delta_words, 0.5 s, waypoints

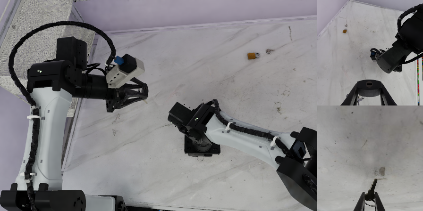R -38 810 217, -12 99 -5, 99 12 -5, 14. L -162 549 314, 77 62 15, 20 -2 -98, 32. Camera 848, -19 88 43, 98 21 0

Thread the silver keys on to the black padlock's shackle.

R right 60 up 110 away 80 tipnear 9 cw 22 tipleft 30 close 14 L right 90 down 20 tipaway 2 cw 13 close 32
